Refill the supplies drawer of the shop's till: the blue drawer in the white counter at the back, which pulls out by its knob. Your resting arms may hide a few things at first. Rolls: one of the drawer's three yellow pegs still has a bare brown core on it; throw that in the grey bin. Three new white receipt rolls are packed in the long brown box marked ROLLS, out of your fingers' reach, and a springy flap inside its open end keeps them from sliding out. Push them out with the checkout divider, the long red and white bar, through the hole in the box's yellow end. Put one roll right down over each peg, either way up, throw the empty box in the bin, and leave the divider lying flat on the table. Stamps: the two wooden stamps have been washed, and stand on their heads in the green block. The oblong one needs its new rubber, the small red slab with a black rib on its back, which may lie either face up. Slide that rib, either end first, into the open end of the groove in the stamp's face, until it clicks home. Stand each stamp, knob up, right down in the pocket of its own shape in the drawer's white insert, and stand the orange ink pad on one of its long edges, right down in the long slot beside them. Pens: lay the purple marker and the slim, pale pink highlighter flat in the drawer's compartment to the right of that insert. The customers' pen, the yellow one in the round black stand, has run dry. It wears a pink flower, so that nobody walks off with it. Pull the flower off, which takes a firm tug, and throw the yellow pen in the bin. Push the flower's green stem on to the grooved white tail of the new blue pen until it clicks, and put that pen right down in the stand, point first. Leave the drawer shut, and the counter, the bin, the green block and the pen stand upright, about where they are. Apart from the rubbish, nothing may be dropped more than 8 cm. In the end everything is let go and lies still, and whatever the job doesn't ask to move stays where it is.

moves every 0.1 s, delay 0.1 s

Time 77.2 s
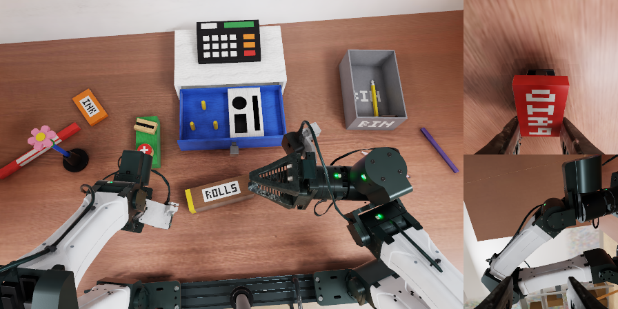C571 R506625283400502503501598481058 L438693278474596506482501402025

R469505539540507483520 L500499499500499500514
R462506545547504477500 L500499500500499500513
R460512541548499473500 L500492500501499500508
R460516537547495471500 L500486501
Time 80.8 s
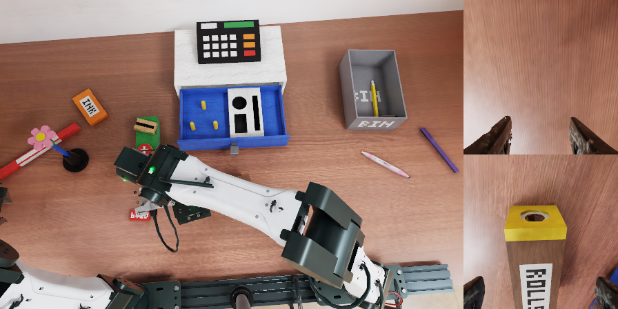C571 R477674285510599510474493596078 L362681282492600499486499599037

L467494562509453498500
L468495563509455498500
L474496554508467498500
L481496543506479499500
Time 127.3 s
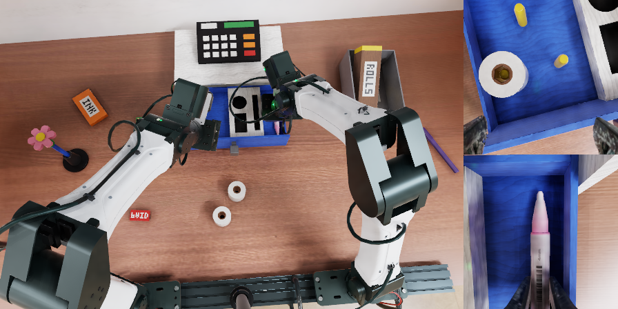C571 R530691348496594534600504503012 L486672319515589543596498472070

R499496495503500499490 L541498429504524499500
R499497495 L541502429504523499500
R499497495 L533504441503519500500
R499497495 L524504454503514500500
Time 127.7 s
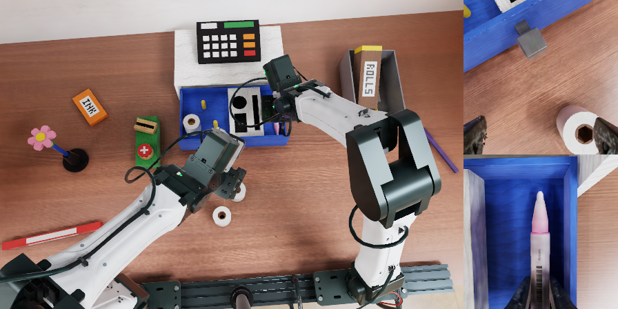C571 R530691348495594535600504503012 L500675295527588538585497447071

R499497495 L511499476503507499500
R499497495 L503496489503503500500
R499497495 L499493498503500500500
R499497496 L499493498503500500500
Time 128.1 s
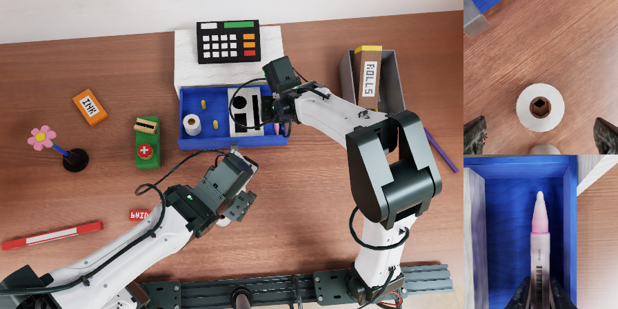C571 R530691348496593536600503503012 L503676289530588536581496442071

R499497498 L499493499503500500500
R499497500 L499493499503500500500
R500497500 L498494499503500500500
R499497500 L497497499
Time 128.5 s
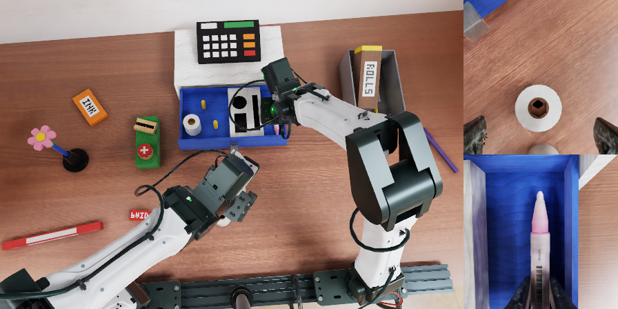C571 R530691347497593536600502503012 L504674289531587538581497441071

R499497500 L497500499
R499497501
R500497502
R500497502
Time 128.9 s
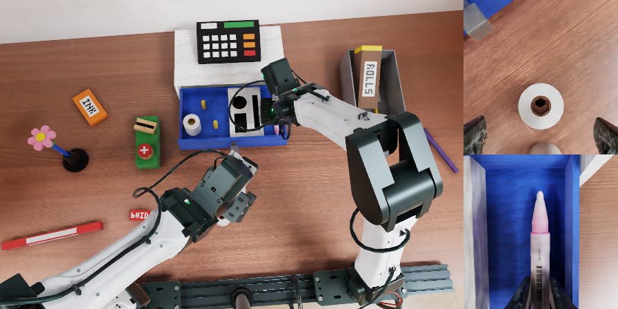C571 R530691347497593535600502503012 L503674289530587539581498442071

R500497502
R500497502
R500498502
R500498502
R500499502
R500499502
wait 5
R499499501
R499499501
R499499501500499500514 L500507501499500501500
R499499501 L501514503498499502500
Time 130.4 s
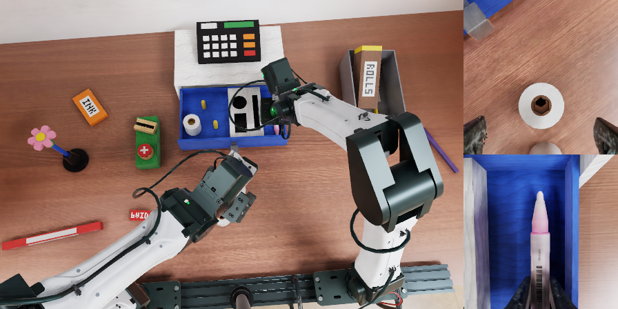C571 R530690347497593536600502503013 L503674289530587539581498442071

R499498501500500500507 L502526505496499503500
L503539506494499505500
R501490502 L501540504493499506500
R501482503 L499536503494499505500
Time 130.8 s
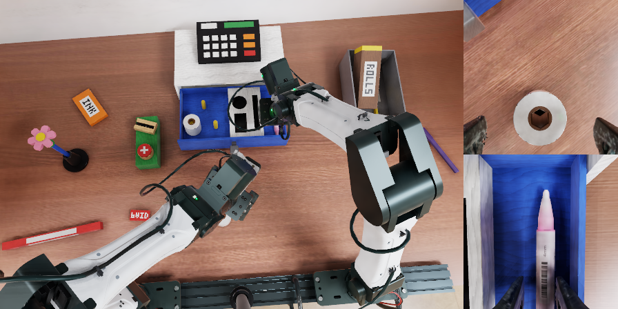C571 R529690346496594534600503504022 L505683290527589536581499442071

R502466505503499499500 L500525503496499503500
R503453507504497499500 L499519502497499502500
R519452502502492498507 L498513501497499502500
R535457498500488498507 L498510501
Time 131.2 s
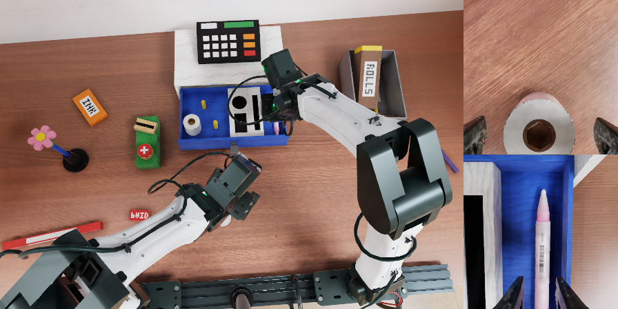C571 R530681345497594533600502506023 L505687291526590534581499442071

R557470491498485497510 L498509501
R567479487498483498507 L499509501
R573492479497481498500 L499509501
R574503474496480498500 L500506501
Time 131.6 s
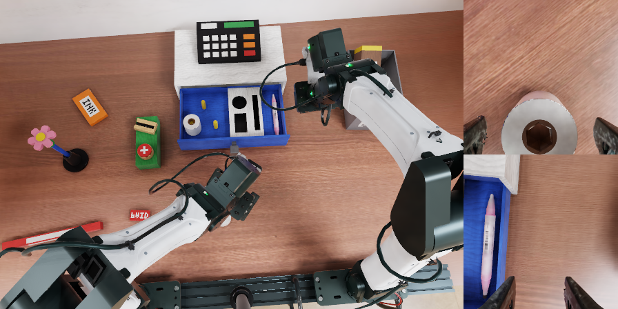C571 R554666343497594535599498515034 L505689290524591533581499442071

R573510473496479498500 L501501502
R572512473497479499500 L501499503
R572512473498479500500 L501499503
R571512474499480500500 L501499502
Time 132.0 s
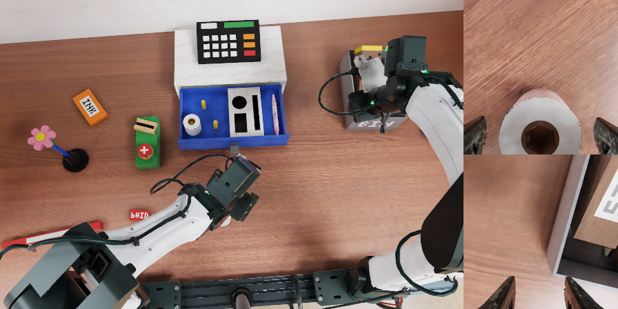C571 R582667336496594533596496526034 L504690290524592532581499442071

R570512474500480501500 L501498502
R569513475500480501500 L502498502
R569517479501481501500 L502498502
R571520486502482501500 L502498502
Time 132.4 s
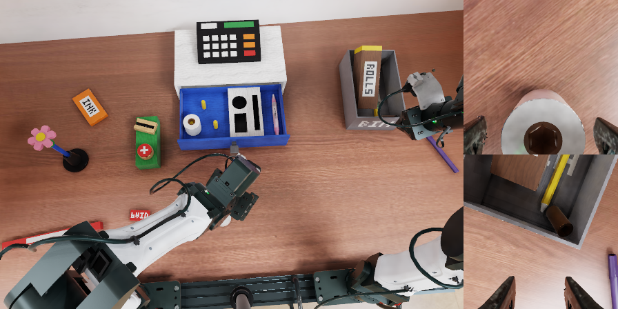C571 R606667328494595532594494535034 L504690290524592532582499442071

R571526486503484502500 L501498502
R571530486505486502500 L502498502
R557531487504491503500 L501498501
R543529489503495505500
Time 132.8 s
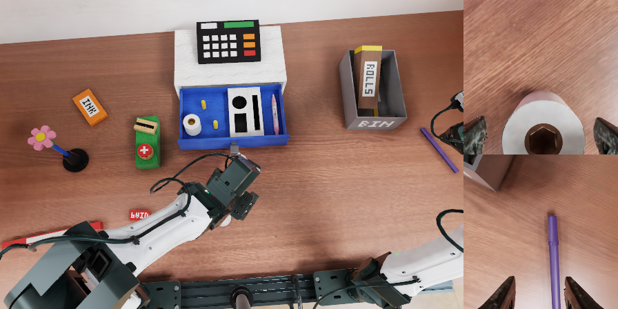C571 R636673320493594534590491542034 L505689291524591533582499442071

R520521496502497505500
R505515501502497505500
R497512503501497505500
R496512503501498505500
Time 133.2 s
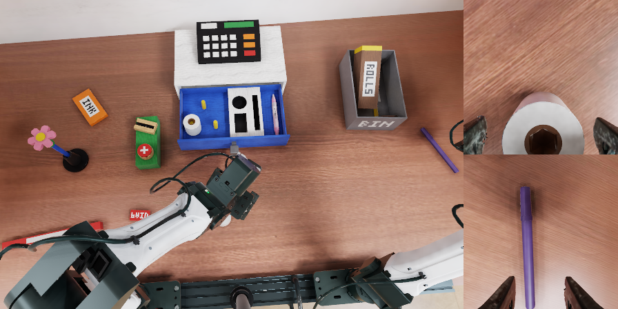C571 R642676319492593536589491544034 L505689291524591533582499442071

R497512503500498505500
R496513502500499505500
R497512501500499504500
R498507500
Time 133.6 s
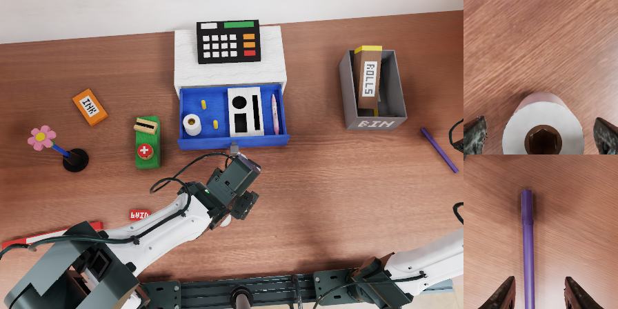C571 R641678320489593536589493545034 L505689291524591533582499442071

R499504500
R500502499
hold
hold
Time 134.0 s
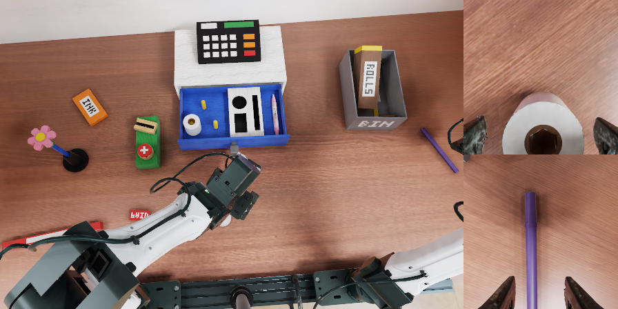C571 R641678320488592537589494545034 L505689291524591533582499442071

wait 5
R499502499
R499502499
R499502499
R498502499
R499501499
R499501499
R499501499
R499501499
L500500500501500500460
L500500500501500500460
L500500500500500500460
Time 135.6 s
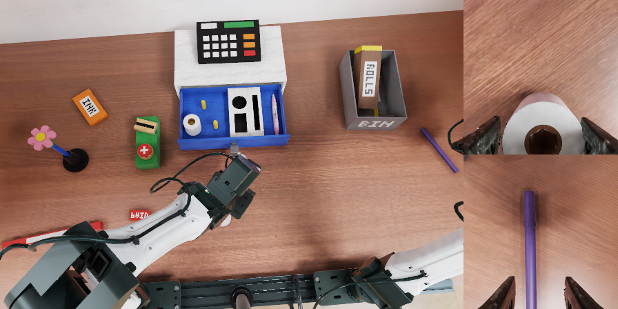C571 R641678320488592536589494545034 L505689291524591533582499442043

L500500500500500500460
L500500500500500500460
L500500500500500500460
R497506501499500501500 L500489501
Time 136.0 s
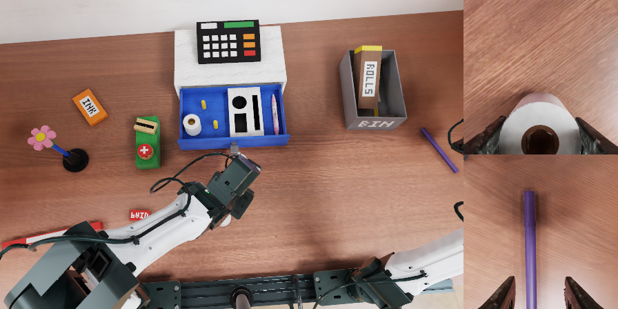C571 R641679320488592536589494545034 L505689291524591533582499442043

R494512503498499501500 L501478501501500499490
R492524504498498502500 L502462506
R492532505497498503500 L504449512503499497490
R491532506497497503500 L500448523503496497490
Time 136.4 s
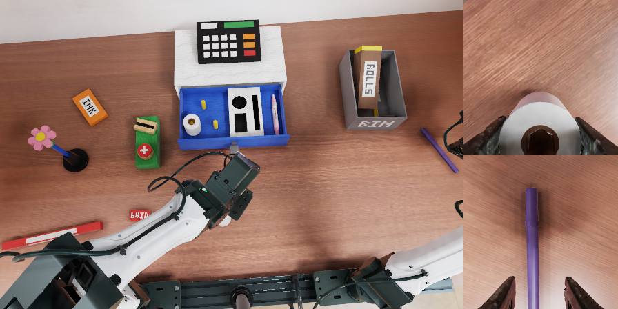C571 R640685320486593535589497546034 L503681290522592531582500443043

R492528506497498502500 L495452532503494498490
R495518506 L487462547502490498490
R497511505499499500500 L482468558501488499490
R498506503 L478477568500486500490
